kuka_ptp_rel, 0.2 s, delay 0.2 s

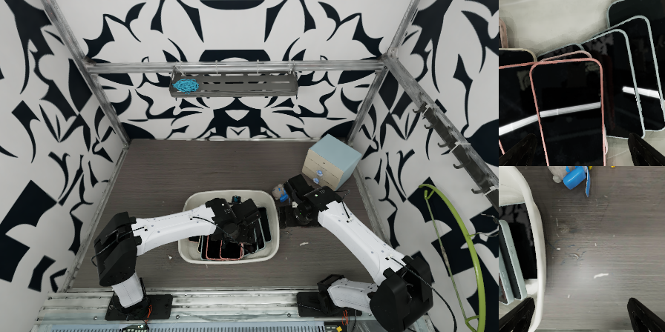R joints 27 71 59 -64 8 25, 230 -213 140, 27 -1 -96, 1 -100 1, 90. L joints -62 102 78 -57 -11 -53, 203 2 92, 24 -5 -97, -13 -99 2, 90. Camera -128 -42 885, 63 -1 -78, -2 -100 0

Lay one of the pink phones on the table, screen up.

R: GRIP(90.3)
L: PTP_REL {A1 -0.15, A2 -0.23, A3 -0.25, A4 0.23, A5 -0.01, A6 -0.06}
L: GRIP(90.6)
